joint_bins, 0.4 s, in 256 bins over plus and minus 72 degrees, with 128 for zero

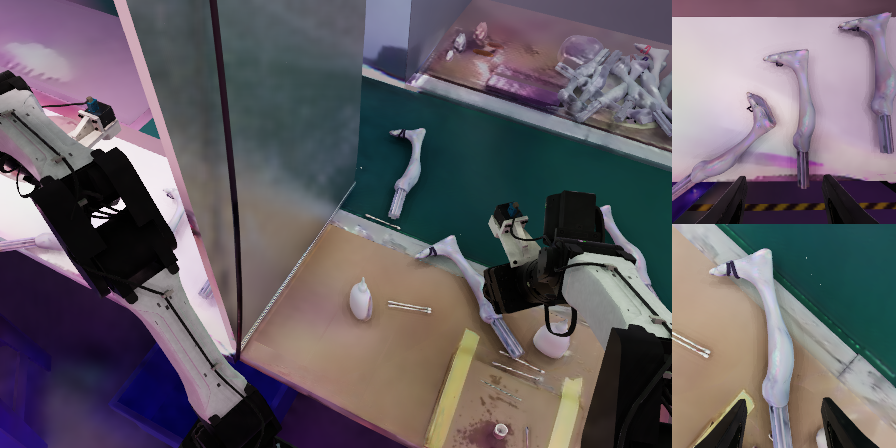R joints 18 99 66 -31 -12 -23, 375 -32 87, 35 34 -87, 69 -72 -1, 56. L joints 73 120 117 -79 24 71, 191 581 168, 42 0 -91, 0 -100 0, 57. Camera -161 -20 809, 56 29 -77, 46 -89 0

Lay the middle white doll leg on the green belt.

130 135 128 136 129 130 153 130 136 137 125 124 144 154
